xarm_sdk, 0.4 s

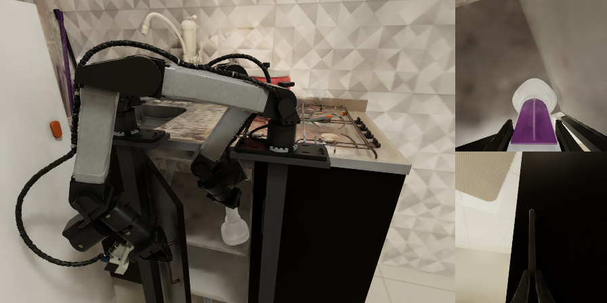R -137 36 230, 25 -48 -84, 89 46 0, 8. L 173 -46 193, 61 -18 -77, -31 -95 -2, 46. Camera -536 -221 703, 89 24 -40, 26 -97 0
right.set_servo_cartesian([-137.4, 36.1, 229.8, -179.9, 32.5, 117.4])
right.set_gripper_position(72)
left.set_servo_cartesian([173.0, -45.9, 193.2, -178.6, -39.6, -18.9])
left.set_gripper_position(418)

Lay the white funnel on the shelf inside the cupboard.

right.set_servo_cartesian([-137.5, 36.2, 229.8, -179.9, 32.4, 117.3])
right.set_gripper_position(17)
left.set_servo_cartesian([179.7, -25.5, 189.5, -175.2, -41.5, -18.2])
left.set_gripper_position(171)
